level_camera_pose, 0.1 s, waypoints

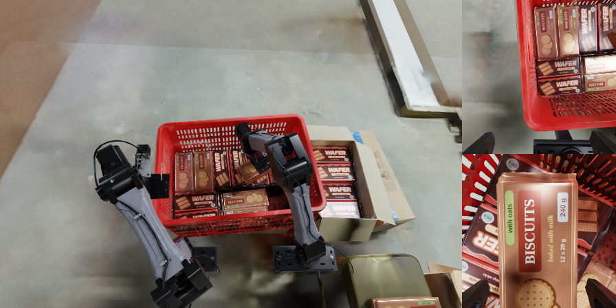R 124 1002 514, 29 94 18, 52 0 -85, 92. L -244 717 284, 0 93 37, 100 -1 3, 91. Camera 1480, 0 88 48, 100 0 0
R531750378529594518552500415092 L439679321500593537600499503091

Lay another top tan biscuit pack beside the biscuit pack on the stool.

R531758379529594517552499415092 L439679321500593536600499503092
